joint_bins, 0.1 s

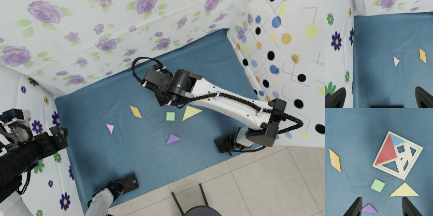R joints 44 107 101 -73 10 39, 304 -56 183, 26 1 -96, 7 -100 1, 54. L joints 14 77 97 -85 7 12, 272 356 312, 44 -1 -90, 0 -100 2, 94. Camera 141 25 807, 18 -7 -98, -36 -93 0

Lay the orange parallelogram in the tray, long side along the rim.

131 136 134 128 127 131 146 128 128 128 128 128 128 255
